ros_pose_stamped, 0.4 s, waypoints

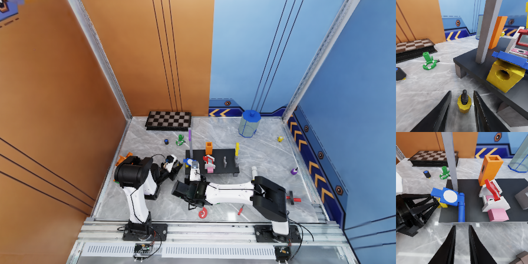R 245 75 104, 85 2 -53, 3 -100 0, 21. L 340 178 43, 74 -63 -25, -65 -76 0, 39. Camera -131 52 897, 64 1 -77, 1 -100 -1
right_pose: {position: {x: 0.2450, y: 0.0747, z: 0.1035}, orientation: {x: -0.875, y: -0.013, z: -0.483, w: 0.006}}
right_gripper: {position: 0.0215}
left_pose: {position: {x: 0.3399, y: 0.1777, z: 0.0430}, orientation: {x: 0.742, y: -0.273, z: 0.575, w: 0.211}}
left_gripper: {position: 0.0386}

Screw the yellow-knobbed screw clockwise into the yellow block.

right_pose: {position: {x: 0.2451, y: 0.0747, z: 0.1036}, orientation: {x: -0.875, y: -0.012, z: -0.483, w: 0.006}}
right_gripper: {position: 0.0208}
left_pose: {position: {x: 0.3402, y: 0.1779, z: 0.0429}, orientation: {x: 0.742, y: -0.273, z: 0.576, w: 0.210}}
left_gripper: {position: 0.0000}
